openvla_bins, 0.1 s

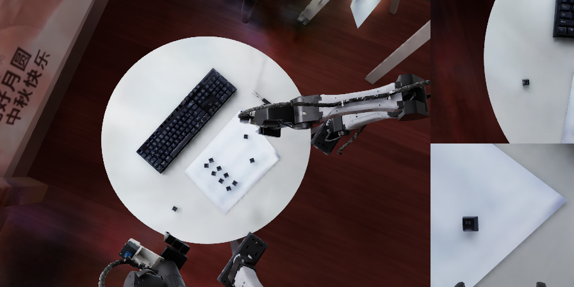R 156 -67 951, -36 7 93, 10 -99 11, 47. L -151 279 699, -39 -18 90, 59 -80 10, 93. Camera 1031, 0 -11 -99

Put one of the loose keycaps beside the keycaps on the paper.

127 130 130 128 128 127 127 128 128 128 128 128 128 255
